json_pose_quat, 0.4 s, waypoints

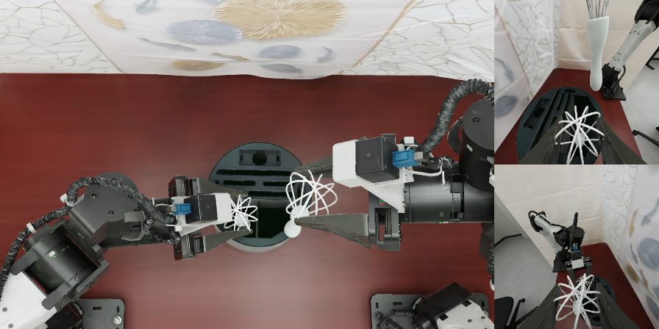R 164 -62 419, 2 96 -28, 99 -7 -16, 48. L 160 7 247, 9 -95 -28, -99 -10 2, 46. Camera 108 -1 954, 16 0 -99, -2 -100 0
{"right": {"position": [0.164, -0.062, 0.419], "rotation": [0.452, -0.616, -0.512, -0.392], "gripper": 0.048}, "left": {"position": [0.160, 0.007, 0.247], "rotation": [0.408, 0.599, -0.532, 0.437], "gripper": 0.046}}

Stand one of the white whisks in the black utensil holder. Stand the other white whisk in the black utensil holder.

{"right": {"position": [0.177, -0.059, 0.420], "rotation": [0.437, -0.620, -0.504, -0.413], "gripper": 0.041}, "left": {"position": [0.159, 0.006, 0.241], "rotation": [0.401, 0.599, -0.530, 0.447], "gripper": 0.039}}
